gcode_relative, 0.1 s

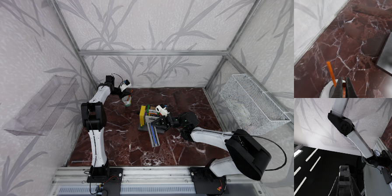R 197 26 284, -17 97 15, 8 17 -98, 16. L 545 202 142, 34 -72 -60, -90 -43 0, 5. Camera -51 61 800, 64 -1 -77, -1 -100 0

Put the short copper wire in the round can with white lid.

T1 G91 G1 X0.0 Y0.0 Z0.0 A0.0 B0.0 C0.0 S0.0
T2 G91 G1 X0.9 Y2.0 Z-0.5 A0.2 B-0.1 C0.2 S0.0
